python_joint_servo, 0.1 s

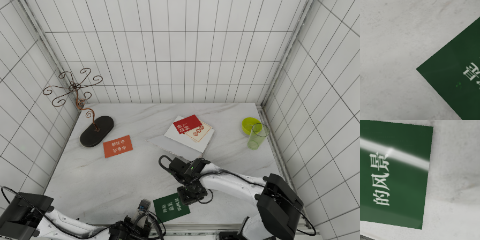R joints 54 87 57 -59 -5 32, 138 -89 66, -7 8 -99, 37 -92 -10, 30. L joints -101 77 28 -32 -51 -71, 90 86 49, 74 -25 -63, -39 -92 -9, 7. Camera -116 -53 876, 65 0 -76, 0 -100 0
right.servo_j([0.939, 1.510, 0.999, -1.029, -0.095, 0.554])
right.gripper.move(0.030)
left.servo_j([-1.754, 1.342, 0.491, -0.555, -0.886, -1.245])
left.gripper.move(0.007)

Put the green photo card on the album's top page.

right.servo_j([0.942, 1.560, 0.905, -0.843, -0.096, 0.570])
right.gripper.move(0.031)
left.servo_j([-1.711, 1.423, 0.428, -0.268, -0.850, -1.150])
